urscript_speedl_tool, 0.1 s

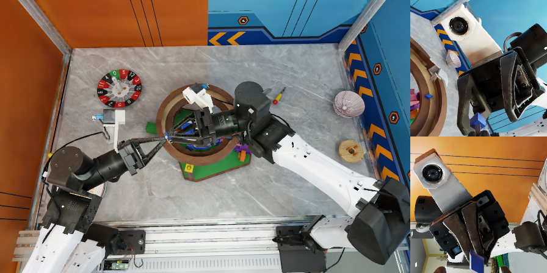R -67 521 202, -97 7 -24, 5 100 9, 38. L -101 524 190, 87 4 49, 30 -84 -46, 3. Camera 837, 0 93 36, 100 0 0

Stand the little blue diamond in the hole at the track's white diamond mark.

speedl(in_tool([0.001, -0.005, -0.002, 0.00, 0.00, 0.00]), a=5) # right
rq_move(152) # right
speedl(in_tool([0.000, 0.000, 0.000, 0.00, 0.00, 0.00]), a=5) # left
rq_move(255) # left
